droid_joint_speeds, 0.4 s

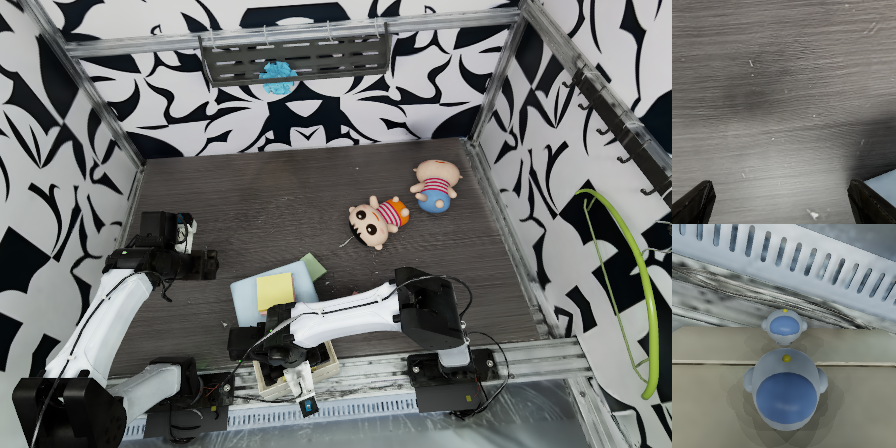R joints 87 109 83 -63 1 -110, 23 51 71, 1 0 -100, -29 96 0, 87. L joints -5 63 49 -51 1 0, 256 280 135, 43 -5 -90, -9 -100 1, 87. Camera -170 -38 909, 55 -3 -83, -8 -100 -2

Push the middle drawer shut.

[0.05, -0.07, 0.15, -0.21, 0.04, 0.06, 0.00, 0.00, 0.00, 0.00, 0.00, 0.00, 0.00, 0.00]
